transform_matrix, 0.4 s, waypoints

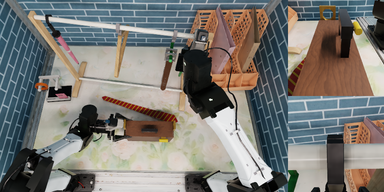R 447 -181 407, 95 -14 -29, -15 -99 0, 38. L 222 47 142, -3 -98 -18, -100 3 -1, 68. Camera 53 -17 922, 38 0 -92, 1 -100 0
right matrix: 0.289 -0.146 0.946 0.447 -0.039 -0.989 -0.141 -0.181 0.957 0.004 -0.292 0.407; gripper: 0.038
left matrix: -0.011 -0.999 -0.031 0.222 -0.177 0.032 -0.984 0.047 0.984 -0.005 -0.177 0.142; gripper: 0.068

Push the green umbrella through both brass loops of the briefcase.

right matrix: 0.283 -0.144 0.948 0.450 -0.036 -0.990 -0.139 -0.178 0.958 0.005 -0.286 0.408
left matrix: 0.011 -1.000 -0.008 0.225 -0.196 0.006 -0.981 0.047 0.981 0.013 -0.196 0.139; gripper: 0.028
